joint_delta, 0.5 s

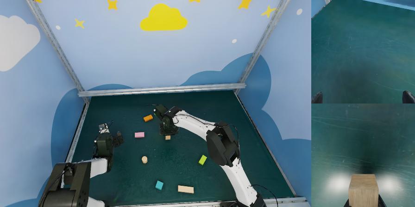R joints 40 135 112 -59 5 38, 392 -4 41, 17 3 -99, 1 -100 -3, 28. L joints -2 90 24 35 -11 -12, 381 329 75, 84 18 -51, 25 -97 8, 92. Camera -45 65 832, 65 -1 -76, -5 -100 -3

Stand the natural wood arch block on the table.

R507512508513523516472
